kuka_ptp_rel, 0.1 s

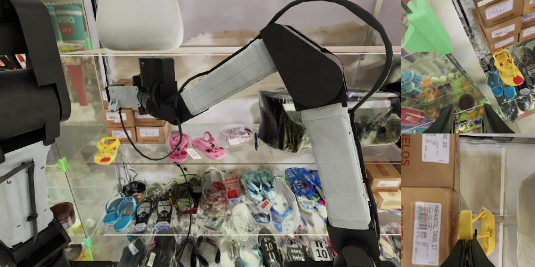R joints 58 112 80 33 34 -93, 379 169 201, 91 41 1, -2 4 100, 5. L joints 60 64 93 -87 45 69, 198 380 284, 80 -2 -60, -24 -93 -28, 25. Camera -250 -3 336, 91 1 -41, 0 -100 -1

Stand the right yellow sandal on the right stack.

R: PTP_REL {A1 -0.01, A2 -0.02, A3 -0.06, A4 0.05, A5 -0.02, A6 0.00}
R: GRIP(0.0)
L: GRIP(23.8)
